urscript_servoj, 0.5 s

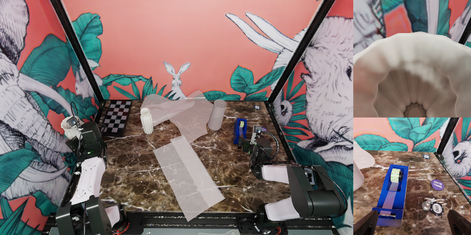R joints 3 84 21 43 14 -2, 376 -328 105, 91 -22 -35, -19 -97 13, 97. L joints 18 64 40 3 -33 -12, 312 495 228, 58 75 -32, 79 -61 -1, 88. Camera -133 66 879, 64 0 -77, 0 -100 1
servoj([0.0590, 1.4696, 0.3593, 0.7426, 0.2427, -0.0332]) # right
rq_move(1) # right
servoj([0.3134, 1.1251, 0.6980, 0.0538, -0.5705, -0.2128]) # left
rq_move(26) # left

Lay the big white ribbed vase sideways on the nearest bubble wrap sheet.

servoj([0.1701, 1.2177, 0.9145, -0.2423, -0.6638, -0.3307]) # left
rq_move(133) # left
